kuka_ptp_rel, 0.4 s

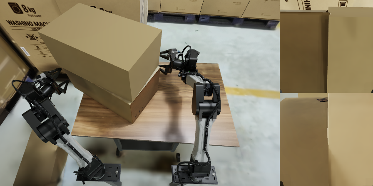R joints 1 132 95 37 -73 91, 549 -63 222, 27 96 0, -2 1 -100, 94. L joints 46 114 67 46 74 -90, 435 447 220, 88 -47 -1, 2 1 100, 94. Camera -117 5 891, 55 3 -83, 3 -100 -2

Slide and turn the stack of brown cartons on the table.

R: PTP_REL {A1 0.29, A2 -0.57, A3 -1.19, A4 0.82, A5 -0.39, A6 -0.08}
R: GRIP(94.0)
L: PTP_REL {A1 -0.59, A2 1.03, A3 1.17, A4 0.50, A5 0.78, A6 -0.95}
